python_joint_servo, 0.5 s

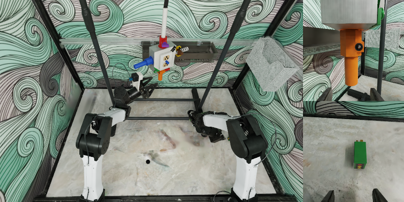R joints 18 121 72 -59 53 111, 338 -342 52, 7 -82 -57, -100 -9 0, 45. L joints -13 124 79 65 45 -15, 521 55 297, 47 -84 26, -88 -48 1, 47. Camera -52 74 844, 63 -1 -78, -1 -100 1
right.servo_j([0.316, 2.107, 1.250, -1.038, 0.931, 1.929])
right.gripper.move(0.045)
left.servo_j([-0.229, 2.158, 1.384, 1.139, 0.789, -0.270])
left.gripper.move(0.047)

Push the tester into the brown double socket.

right.servo_j([0.290, 2.155, 1.230, -1.067, 0.995, 2.029])
right.gripper.move(0.044)
